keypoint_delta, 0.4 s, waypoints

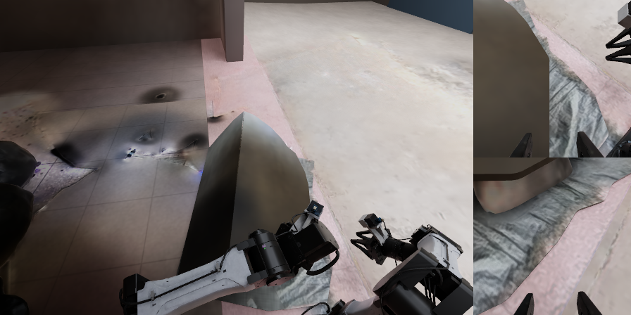R 421 725 297, -50 66 56, 76 3 65, 38. L 175 557 236, 45 69 57, 79 0 -62, 39. Camera 856, 0 72 69, 100 0 0

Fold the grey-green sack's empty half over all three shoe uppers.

R505485501500491512494488506 L490495496498503501489500504
